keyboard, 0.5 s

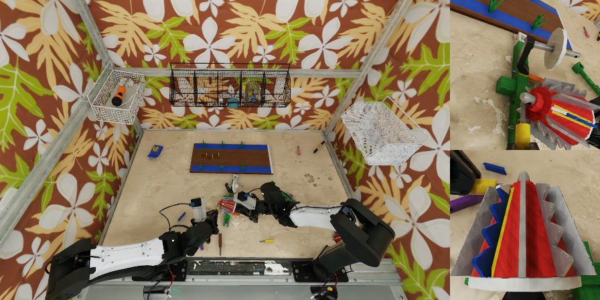R 58 804 328, -85 51 16, 19 1 98, 13. L -35 771 299, 42 42 80, 83 -53 -16, 10. Camera 874, 1 78 63, 100 -1 0

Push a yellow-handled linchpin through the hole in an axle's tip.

R> a4 f2 s24 k2 q6 j1 x13 L> a2 r6 w11 i1 q2 l1 x10
